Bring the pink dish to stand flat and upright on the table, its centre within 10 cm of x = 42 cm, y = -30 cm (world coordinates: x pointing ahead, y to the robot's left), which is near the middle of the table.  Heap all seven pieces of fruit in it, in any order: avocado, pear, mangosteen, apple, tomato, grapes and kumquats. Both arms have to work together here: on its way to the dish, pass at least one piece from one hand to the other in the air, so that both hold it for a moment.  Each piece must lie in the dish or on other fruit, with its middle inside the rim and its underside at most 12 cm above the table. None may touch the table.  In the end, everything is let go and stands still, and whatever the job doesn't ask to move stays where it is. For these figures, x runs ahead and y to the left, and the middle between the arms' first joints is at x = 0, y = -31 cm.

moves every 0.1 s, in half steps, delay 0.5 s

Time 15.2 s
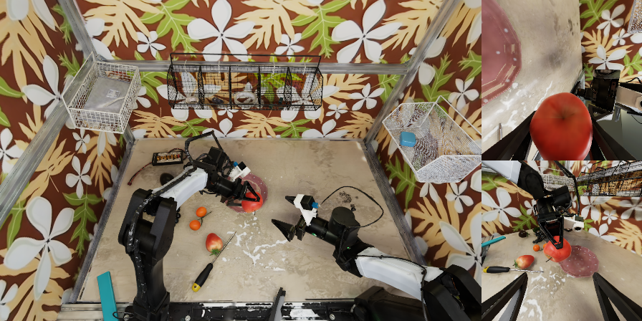C551 R539673344417515554555501584095 L522682354585550481546414478067

L510472500498504490500
L508476500498502492500
L506486498498502494500
L502494496
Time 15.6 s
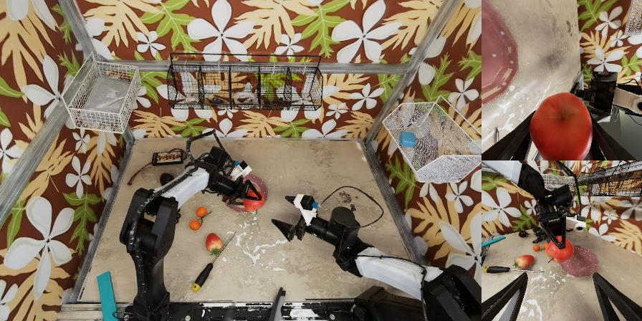C551 R539673344417515554555501584095 L522681355585549481545413478067

L502496498
hold
hold
hold
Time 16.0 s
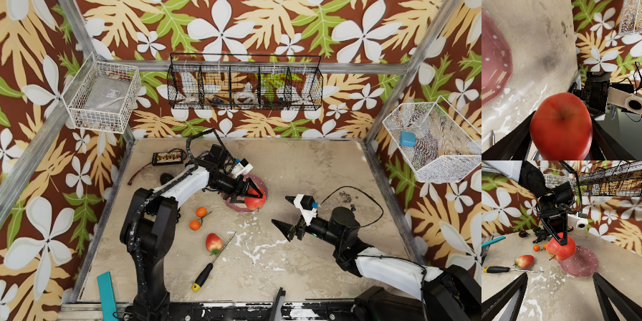C551 R539673344417515554555501584095 L523678356587545480541412477067

R484504508
R470508519
R457510529
R453506539
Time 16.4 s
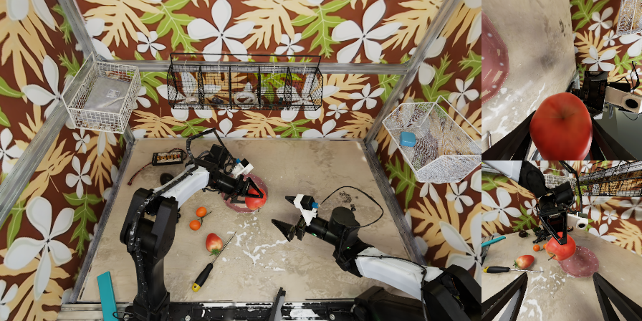C551 R539673344417515554555501584095 L524678355587545479540411478067

R451498541504504504500
R453492541506506504500
R469490533506506506500
R475490529504506506500
R479494527502506504500
